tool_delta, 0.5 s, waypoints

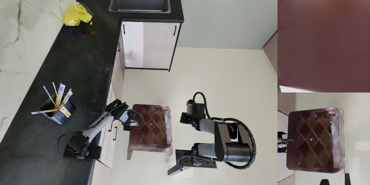R 280 913 396, -18 83 53, 97 24 -5, 0. L -97 1327 506, 10 97 23, -8 24 -97, 93. Camera 907, -1 84 54, 100 1 0

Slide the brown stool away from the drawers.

R501500500501500501500 L573495506501512498500
